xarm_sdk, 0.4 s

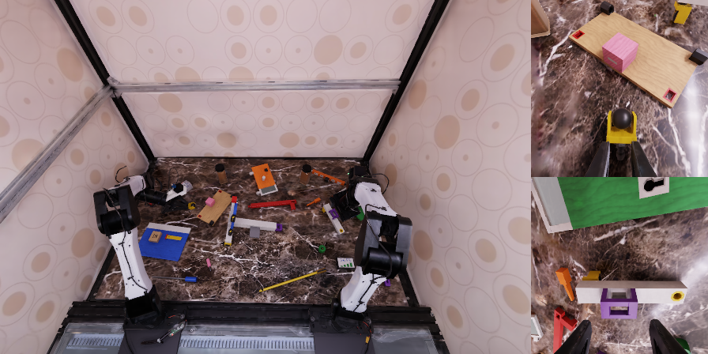R 369 -346 87, 23 11 -97, -88 -40 -25, 52. L 433 312 23, 12 -75 -65, -98 -18 3, 22. Camera -121 -72 885, 64 2 -77, 2 -100 -1
right.set_servo_cartesian([368.5, -346.0, 86.6, -165.5, 0.3, -65.4])
right.set_gripper_position(469)
left.set_servo_cartesian([432.6, 312.4, 23.3, 177.6, -49.6, -77.7])
left.set_gripper_position(195)

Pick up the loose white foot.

right.set_servo_cartesian([376.0, -340.3, 52.5, -165.6, 0.4, -65.0])
right.set_gripper_position(473)
left.set_servo_cartesian([428.4, 333.7, 45.0, 175.2, -49.2, -73.0])
left.set_gripper_position(200)
